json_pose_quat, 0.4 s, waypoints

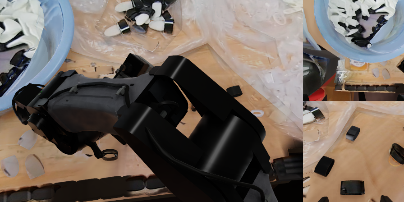R 340 -39 40, 55 -64 -53, -75 -67 2, 55. L 274 282 310, 44 2 -90, 3 -100 -1, 92. Camera 2 3 699, 45 -9 -89, -11 -99 4
{"right": {"position": [0.340, -0.039, 0.040], "rotation": [0.205, 0.802, -0.353, 0.436], "gripper": 0.055}, "left": {"position": [0.274, 0.282, 0.310], "rotation": [0.007, -0.974, -0.012, -0.227], "gripper": 0.092}}

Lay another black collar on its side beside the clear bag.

{"right": {"position": [0.354, -0.050, 0.012], "rotation": [0.204, 0.797, -0.352, 0.446], "gripper": 0.056}, "left": {"position": [0.274, 0.281, 0.310]}}
